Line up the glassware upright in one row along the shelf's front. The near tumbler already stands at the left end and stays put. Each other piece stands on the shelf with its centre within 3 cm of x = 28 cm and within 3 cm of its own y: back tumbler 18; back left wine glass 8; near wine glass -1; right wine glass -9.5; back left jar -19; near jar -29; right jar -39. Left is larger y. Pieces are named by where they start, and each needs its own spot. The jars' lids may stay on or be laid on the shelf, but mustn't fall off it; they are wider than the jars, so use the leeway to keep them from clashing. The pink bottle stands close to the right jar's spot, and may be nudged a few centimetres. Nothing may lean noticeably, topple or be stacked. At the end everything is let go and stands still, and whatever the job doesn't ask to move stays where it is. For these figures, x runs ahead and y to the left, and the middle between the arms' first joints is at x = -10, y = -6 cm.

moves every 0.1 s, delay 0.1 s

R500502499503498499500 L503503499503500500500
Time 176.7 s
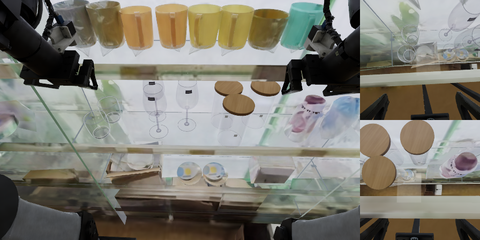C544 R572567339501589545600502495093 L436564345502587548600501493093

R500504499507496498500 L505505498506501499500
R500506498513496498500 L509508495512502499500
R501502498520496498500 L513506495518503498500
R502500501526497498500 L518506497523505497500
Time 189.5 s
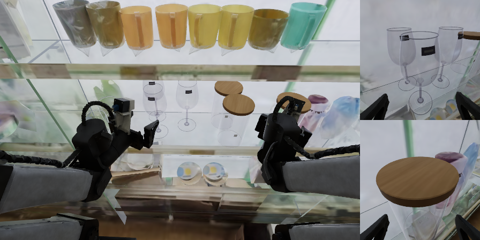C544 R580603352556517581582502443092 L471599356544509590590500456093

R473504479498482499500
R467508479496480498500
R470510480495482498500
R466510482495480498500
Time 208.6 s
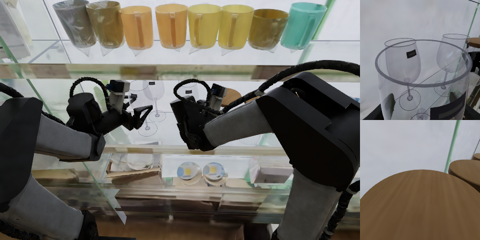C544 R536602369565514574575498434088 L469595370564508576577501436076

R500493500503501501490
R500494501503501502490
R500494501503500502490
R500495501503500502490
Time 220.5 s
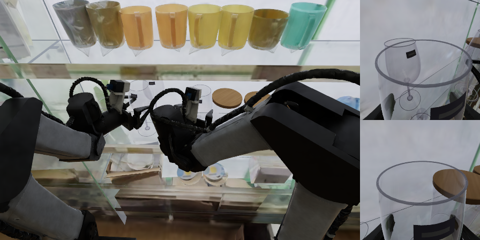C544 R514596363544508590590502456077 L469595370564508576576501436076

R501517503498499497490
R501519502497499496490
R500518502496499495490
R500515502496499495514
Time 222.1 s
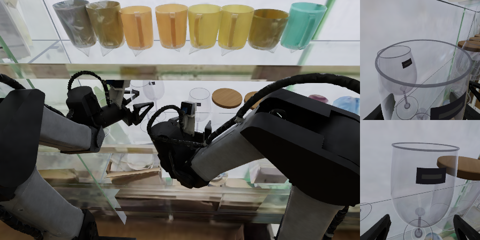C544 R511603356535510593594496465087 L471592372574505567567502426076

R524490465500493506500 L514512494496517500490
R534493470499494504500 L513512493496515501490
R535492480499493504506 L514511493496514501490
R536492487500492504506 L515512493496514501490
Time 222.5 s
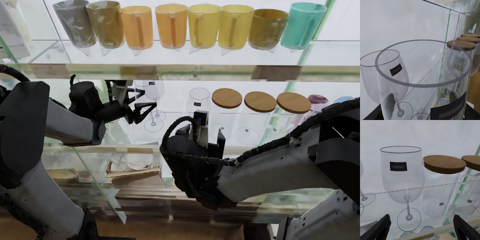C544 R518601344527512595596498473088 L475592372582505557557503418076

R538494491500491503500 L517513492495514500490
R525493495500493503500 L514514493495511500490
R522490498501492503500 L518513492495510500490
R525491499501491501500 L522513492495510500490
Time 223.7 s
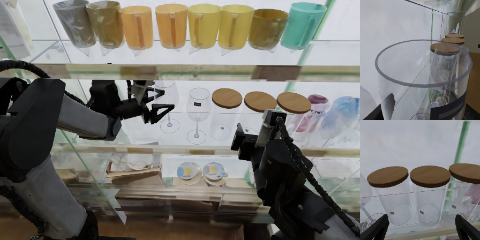C544 R552595339513510599599503486092 L491592370589506544544504410076

R501505499497490498500 L506513502495494500490
R502501498499492500500 L507513500495494500490
R501500499500493500500 L506512500495495499490
R500499499500493500500 L506511500496495499490
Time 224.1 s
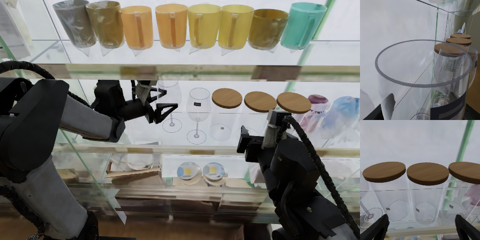C544 R554596339509513599600501490092 L492592371587506549549503413076

R502498499501494500500 L505510500496496499490
R503497498502494501500 L506510499496496500490
R499496498502495501500 L504511498496497500490
R496496499502495501500 L503511498496498500490
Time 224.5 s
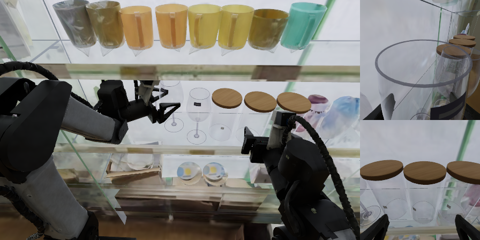C544 R557597339507514599600500493092 L494592371585506552552502415076

R494496499502496500500 L501510497496499500490
R496495499502497501500 L502509497497500500490
R498495499 L502509496497500500490
R498495499 L502509496497500500490
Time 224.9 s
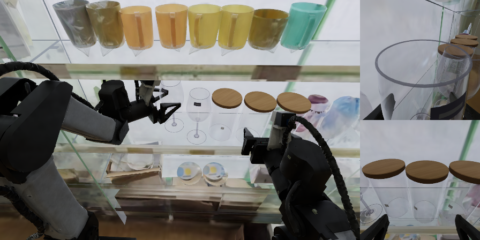C544 R556597339504514599600500496092 L494593372584506553553502415076

R499495499 L502508496
R500496500 L502506498
R500498500 L501503499
L500502500
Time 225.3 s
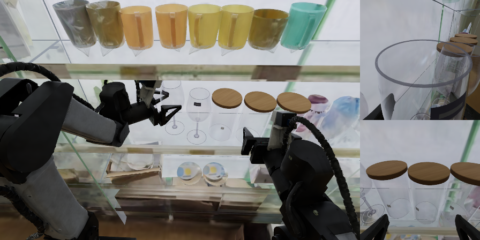C544 R555596339503513599600501497092 L494594371584507553553500415076

L500502500
L500503500
L500502500
L500502500
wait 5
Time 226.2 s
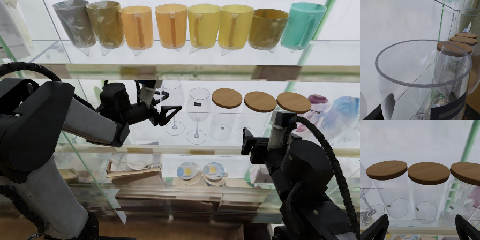C544 R555596339503513599600501497092 L494595371584508553553500415076

hold
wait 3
L501505501
L502509503
L502512503499500501490
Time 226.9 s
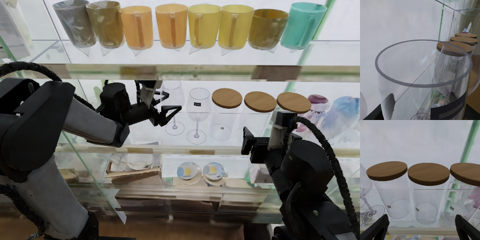C544 R555596339503512599600501497092 L495596371584508553553499415076

L502511503
L501507501
L501507501500500501490
L501506500
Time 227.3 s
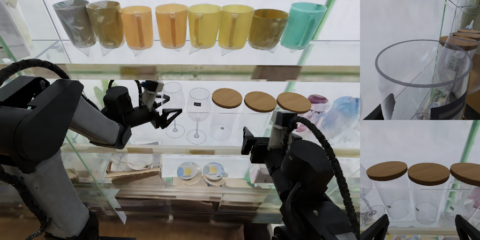C544 R555596339503512599600501497092 L495599372584509554554498416076

L501506500
L500506499499500501514
L500506499499500501512
L500506499498500501508
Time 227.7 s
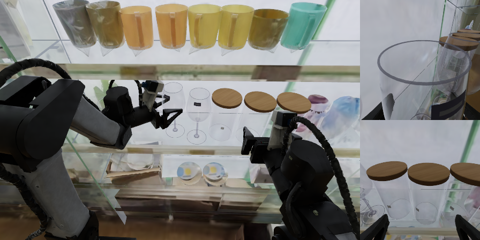C544 R555596339503512599600501497092 L495599372584508554554499416083

L500507499
L500508499
L500508499
L496506496499501501500
L492502494
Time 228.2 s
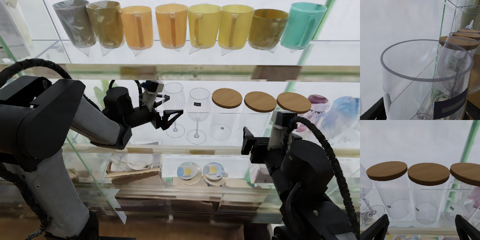C544 R555596339503512599600501497092 L495600372584509553554499416088

L487499493
L485495491
L481492488503500499500
L480489485504500499500
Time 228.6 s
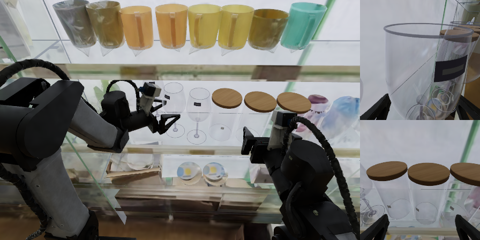C544 R555596339503512599600501497092 L492603370583511554555497416088

L475489481505496499500
L470488478506492500500
L469489479507486500500
L470489485507481500500
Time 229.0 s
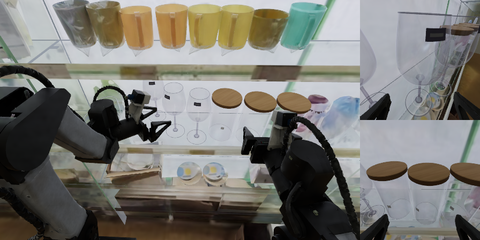C544 R555596339503512599600501497092 L483605363580513559560495420088

L474491494507476500500
L474491501507473499500
L475490506507471499500
L477489508507470498500
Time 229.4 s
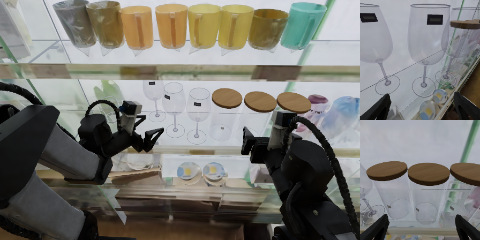C544 R555596339503512599600501497092 L477608358566514574575497434088

L477487511508469498500
L476486513508468497500
L475487514508467497500
L474491514506466496500
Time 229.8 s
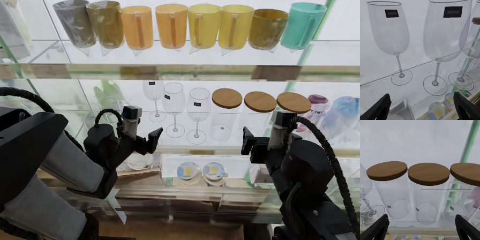C544 R555596339503512599600501497092 L474610359545513588589501454088

L473492514506466496500
L471491514507465496500
L471490515508465496500
L472487517509465495500
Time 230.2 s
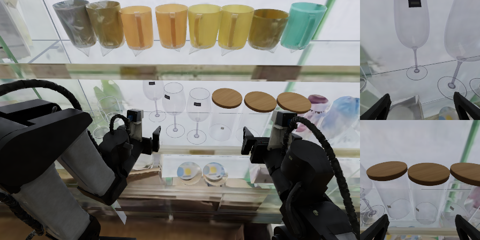C544 R555596339503512599600501497092 L469614361516514598599504484088

L472484519510465495500
L472485518510466495500
L471489518509466495500
L471493517508467496500
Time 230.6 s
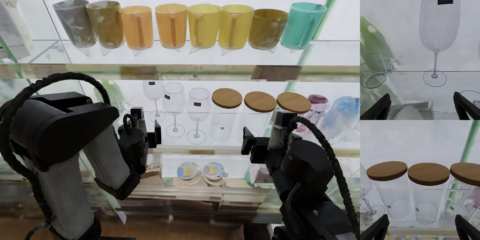C544 R555596339503512599600501497092 L464613367486508599599505513088

L469494518507467496500
L468495519507468496500
L468495519506471497500
L469498518504476498500
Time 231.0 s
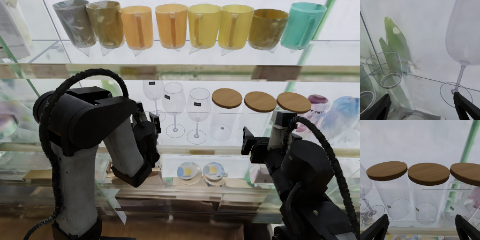C544 R555596339503512599600501497092 L458613374459503591591502541088

L469500515502480498500
L474500512501485499500
L480501510500489499500
L484501509500492499500
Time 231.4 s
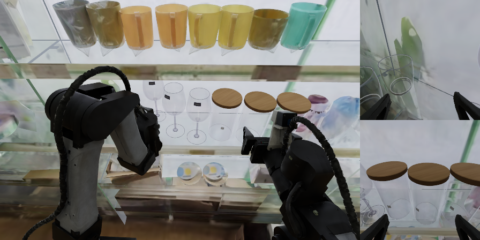C544 R555596339503512599600501497092 L451613378446502584584501554088

L486501508500494499500
L488500508501495499500
L489500508501496499500
L489500508501496499500
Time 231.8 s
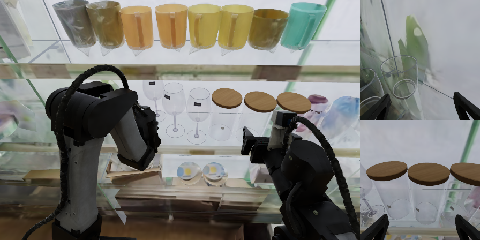C544 R555596339503512599600501497092 L448613381442502581581502558088

L489499508501496499500
L492499507501497499500
L495499505
L496500504
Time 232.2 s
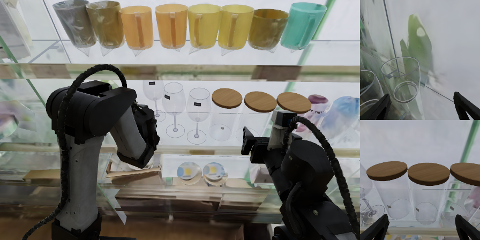C544 R555596339503512599600501497092 L446613382440502580580501560088

L496499504
L496499503
L496499503
L497499503
L498500502
hold
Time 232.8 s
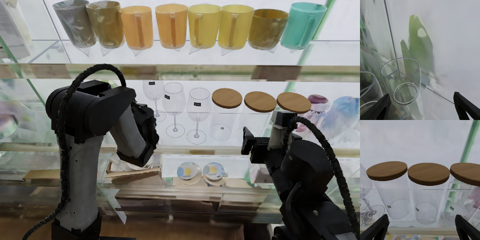C544 R555596339503512599600501497092 L445613383439502579579501561088

hold
hold
hold
hold
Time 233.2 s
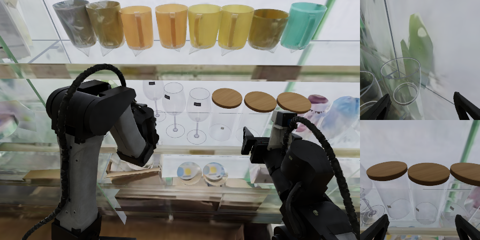C544 R555596339503512599600501497092 L445613383439502579579501561088

L495500503500497500500
L491501506500494500500
L486501508500490500500
L483502506499488500500
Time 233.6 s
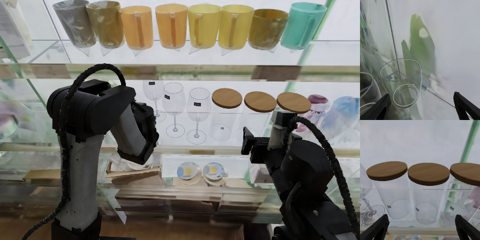C544 R555596339503512599600501497092 L443613384436502577577500564088

L481502504499485500500
L480503503499483500500
L480504502498482500500
L480504501498482501500
